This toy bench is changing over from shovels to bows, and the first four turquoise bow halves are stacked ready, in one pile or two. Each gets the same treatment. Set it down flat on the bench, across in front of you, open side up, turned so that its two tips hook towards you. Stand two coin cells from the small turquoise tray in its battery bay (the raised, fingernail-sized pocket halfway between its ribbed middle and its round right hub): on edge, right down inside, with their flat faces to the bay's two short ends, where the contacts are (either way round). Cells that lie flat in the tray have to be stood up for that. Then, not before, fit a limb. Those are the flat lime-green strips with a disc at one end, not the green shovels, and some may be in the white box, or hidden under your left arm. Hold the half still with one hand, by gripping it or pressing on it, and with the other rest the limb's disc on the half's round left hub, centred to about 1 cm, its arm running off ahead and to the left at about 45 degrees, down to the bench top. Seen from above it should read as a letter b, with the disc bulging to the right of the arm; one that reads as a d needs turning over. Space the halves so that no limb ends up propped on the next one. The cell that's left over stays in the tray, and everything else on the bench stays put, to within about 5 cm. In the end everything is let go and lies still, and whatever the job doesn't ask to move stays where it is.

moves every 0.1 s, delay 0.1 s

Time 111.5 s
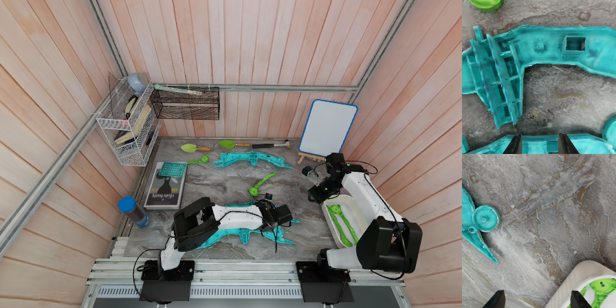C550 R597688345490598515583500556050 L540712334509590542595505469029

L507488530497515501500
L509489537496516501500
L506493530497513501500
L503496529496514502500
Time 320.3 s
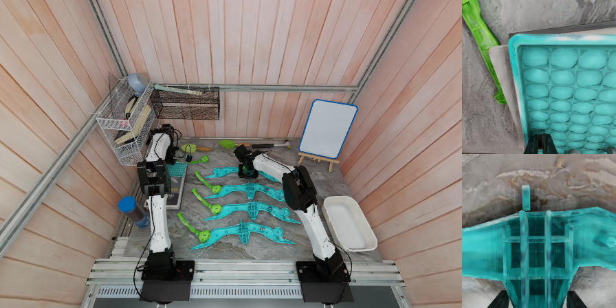C550 R529718394503595530600500491044 L426711408492599512487511401004

R502481502504501499490
R502480501504501499490 L500495500
R502481501504501499490 L500490500
R501483501503501500490 L501483500501500500500
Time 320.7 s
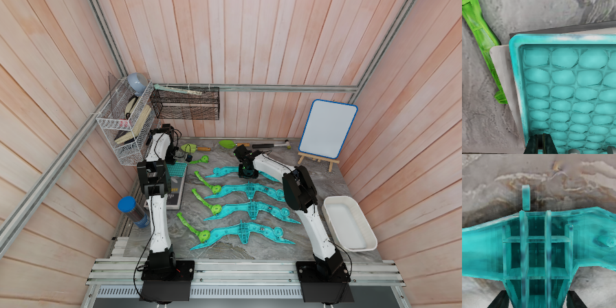C550 R530716394504595532600499491044 L426709408492599513487512402004

R500487501 L502483498
R500495500 L503486495499500500500
L503487495
R499502500 L503489495499499500500
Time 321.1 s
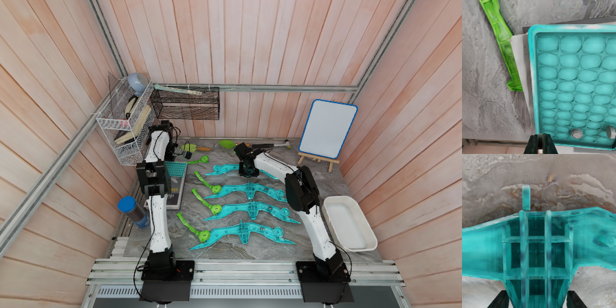C550 R530713394504594534599499490044 L425705409492599515487514402004

R499502500 L503488496
R499501501 L504490496500500500500
R499501501 L504488497
R499501501 L504487498
